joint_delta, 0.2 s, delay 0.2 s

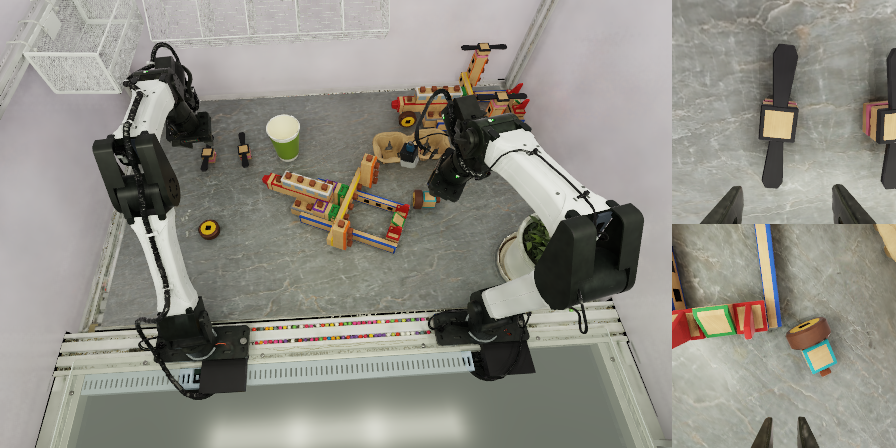R joints 11 81 66 -62 -6 -47, 280 -227 147, 20 16 -97, 85 -51 9, 15. L joints 5 131 120 -65 2 1, 500 341 96, 22 -1 -98, 7 -100 2, 51. Camera -163 7 844, 47 -1 -88, -6 -100 -2

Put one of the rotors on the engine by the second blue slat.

R500500500500500500499 L506538514535507563501
